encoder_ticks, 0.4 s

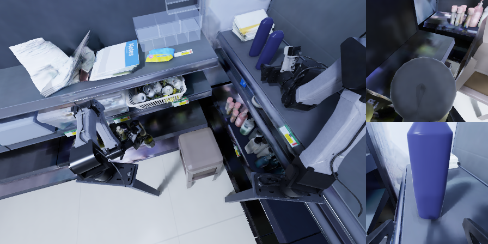R joints -10 119 43 66 -20 -4, 498 -335 608, 97 17 -16, 17 -99 -1, 91. L joints 32 193 61 82 58 50, 288 322 231, 71 -56 -42, -63 -77 -5, 36. Camera -84 -1 1078, 49 8 -87, 8 -100 -5
1939,3398,2539,2801,1823,2005,91,2407,4244,2736,2978,2702,2620,36

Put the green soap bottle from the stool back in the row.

1939,3398,2539,2801,1823,2005,92,2577,4279,2717,2878,2753,2704,0
